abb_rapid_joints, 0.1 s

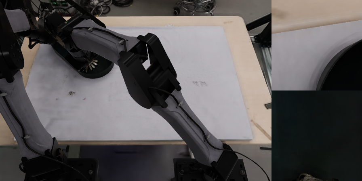R joints 51 146 132 -58 15 -1, 391 188 45, 38 6 -92, 70 -67 24, 38. L joints 18 126 87 -19 15 21, 515 340 35, 56 -8 -82, -15 -99 0, 12. Camera -54 2 633, 47 0 -88, 0 -100 0
T_ROB_R: MoveAbsJ [50.7,145.9,131.8,-57.6,15.0,-0.6], vmax, fine, tool0;
T_ROB_R: g_MoveTo 38.1;
T_ROB_L: MoveAbsJ [17.7,125.6,87.0,-18.7,15.0,21.2], vmax, fine, tool0;
T_ROB_L: g_MoveTo 12.5;

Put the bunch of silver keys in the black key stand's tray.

T_ROB_R: MoveAbsJ [50.9,146.2,132.3,-58.4,15.2,-0.5], vmax, fine, tool0;
T_ROB_R: g_MoveTo 50.7;
T_ROB_L: MoveAbsJ [17.7,125.7,87.2,-19.0,14.4,20.9], vmax, fine, tool0;
T_ROB_L: g_MoveTo 31.9;
